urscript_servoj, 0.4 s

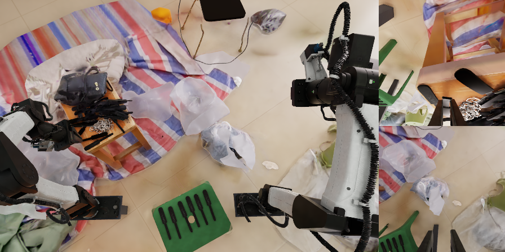R joints -12 77 99 -84 -5 -11, 276 -352 309, 47 0 -88, 2 -100 1, 20. L joints 28 95 55 -52 18 -80, 250 386 34, 10 -29 -95, 95 33 0, 9. Camera -33 -48 837, 38 0 -92, -2 -100 -1
servoj([-0.2027, 1.3461, 1.7243, -1.4671, -0.0869, -0.2005]) # right
rq_move(200) # right
servoj([0.4877, 1.6612, 0.9527, -0.9160, 0.3090, -1.4049]) # left
rq_move(231) # left

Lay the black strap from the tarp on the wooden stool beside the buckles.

rq_move(201) # right
servoj([0.4899, 1.6813, 0.8927, -0.8458, 0.3084, -1.3993]) # left
rq_move(255) # left
